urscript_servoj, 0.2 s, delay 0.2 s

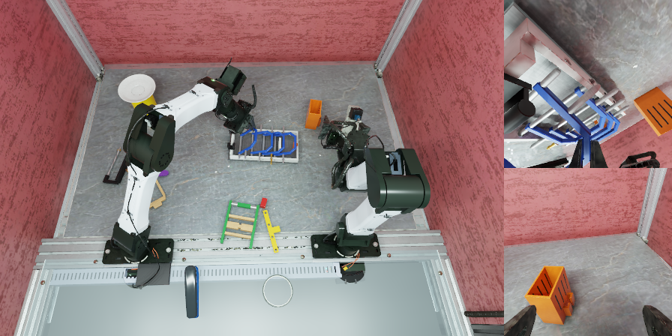R joints -2 88 14 65 2 5, 377 -326 125, 98 -8 -17, -9 -99 -7, 99. L joints -33 128 105 -46 26 -87, 388 -39 77, 2 -54 -84, 75 -55 37, 6. Camera -195 -17 917, 46 -2 -89, -3 -100 0
servoj([-0.0407, 1.5438, 0.2502, 1.1353, 0.0335, 0.0853]) # right
rq_move(1) # right
servoj([-0.5830, 2.2309, 1.8329, -0.7998, 0.4526, -1.5205]) # left
rq_move(239) # left

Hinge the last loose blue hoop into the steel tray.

servoj([-0.5842, 2.2399, 1.8442, -0.8025, 0.4446, -1.5170]) # left
rq_move(255) # left
